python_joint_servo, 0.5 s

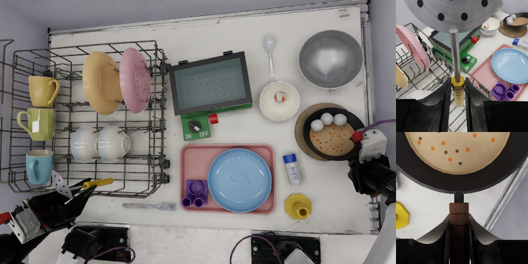R joints -44 94 66 -55 -22 -61, 235 -484 92, 33 20 -92, 33 -94 -9, 19. L joints -18 34 47 -21 27 4, 215 157 331, 70 -70 -13, -71 -71 -1, 16. Camera 288 -206 876, 8 19 -98, 0 -98 -19
right.servo_j([-0.768, 1.646, 1.152, -0.968, -0.383, -1.070])
right.gripper.move(0.019)
left.servo_j([-0.311, 0.600, 0.824, -0.363, 0.471, 0.073])
left.gripper.move(0.016)

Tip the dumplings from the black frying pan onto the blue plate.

right.servo_j([-0.773, 1.653, 1.164, -0.984, -0.413, -1.078])
right.gripper.move(0.000)
left.gripper.move(0.000)
